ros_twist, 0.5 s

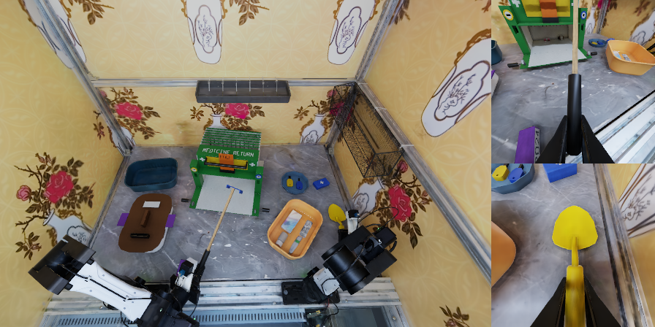R 214 -488 24, 67 0 -74, -3 -100 -3, 23. L 65 85 96, 82 -44 -38, -47 -88 1, 18. Camera -130 -64 895, 64 -2 -77, -2 -100 1

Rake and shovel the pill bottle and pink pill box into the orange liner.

right_twist: {linear: {x: -0.023, y: 0.020, z: 0.085}, angular: {x: 0.00, y: 0.00, z: 0.00}}
right_gripper: {position: 0.000}
left_twist: {linear: {x: -0.002, y: -0.078, z: 0.001}, angular: {x: 0.36, y: 0.78, z: 0.29}}
left_gripper: {position: 0.000}
